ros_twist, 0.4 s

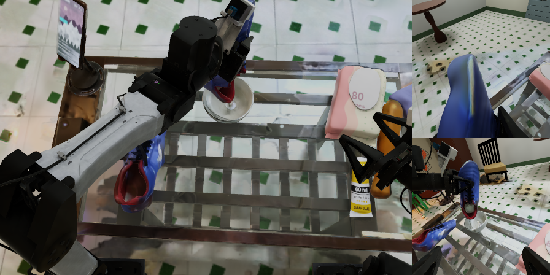R 249 -230 237, 75 64 -17, 57 -75 -34, 94. L 446 -18 235, 77 -50 -40, -59 -79 -17, 46. Camera 0 0 869, 35 6 -94, 2 -100 -5

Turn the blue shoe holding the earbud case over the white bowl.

right_twist: {linear: {x: 0.001, y: 0.001, z: -0.002}, angular: {x: 0.01, y: 0.02, z: 0.00}}
right_gripper: {position: 0.095}
left_twist: {linear: {x: -0.046, y: -0.066, z: -0.026}, angular: {x: 0.57, y: -0.34, z: -0.23}}
left_gripper: {position: 0.001}
